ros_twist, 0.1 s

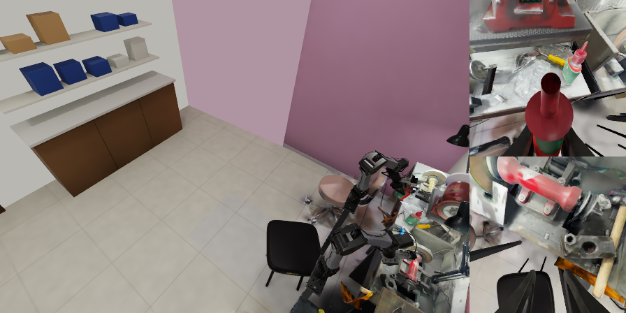R 256 -80 130, 36 20 -91, 41 -91 -4, 41. L 245 467 143, 75 -19 -63, -24 -97 0, 29. Camera -104 -964 1348, -44 58 -68, 80 60 0

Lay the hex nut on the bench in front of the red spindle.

right_twist: {linear: {x: 0.057, y: -0.035, z: -0.030}, angular: {x: -0.11, y: 0.02, z: 0.04}}
right_gripper: {position: 0.040}
left_twist: {linear: {x: 0.042, y: 0.120, z: -0.037}, angular: {x: 0.08, y: -0.16, z: 0.21}}
left_gripper: {position: 0.022}
